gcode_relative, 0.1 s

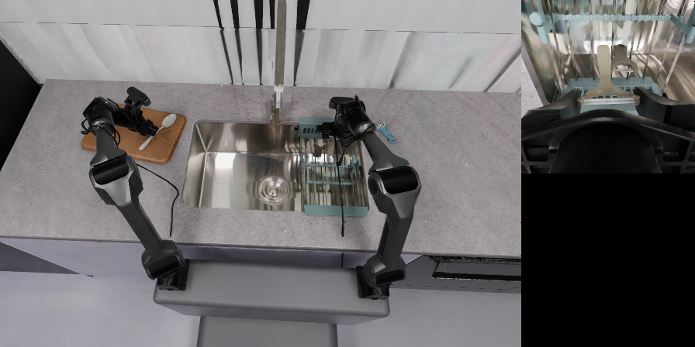R 456 -205 288, 32 6 -95, -2 100 5, 59. L 460 440 308, 42 -26 -87, 54 84 1, 42. Camera -193 18 1177, 48 3 -87, 4 -100 -1

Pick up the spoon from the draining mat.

T1 G91 G1 X0.1 Y-0.4 Z0.0 A0.0 B0.0 C0.0 S18.1
T2 G91 G1 X0.1 Y-0.3 Z0.0 A0.0 B0.0 C0.0 S42.8
